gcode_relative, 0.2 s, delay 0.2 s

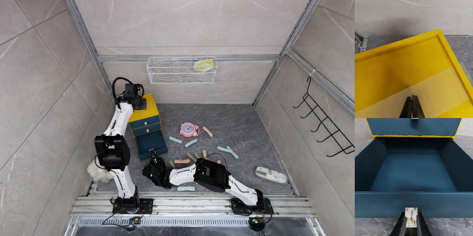R 263 223 34, 89 31 -35, 33 -94 1, 14. L 516 305 239, 67 0 -74, -1 -100 0, 0. Camera -135 70 875, 65 1 -76, 0 -100 -1

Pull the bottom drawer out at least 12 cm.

T1 G91 G1 X-0.8 Y0.2 Z-2.7 A0.2 B0.4 C0.2 S31.0
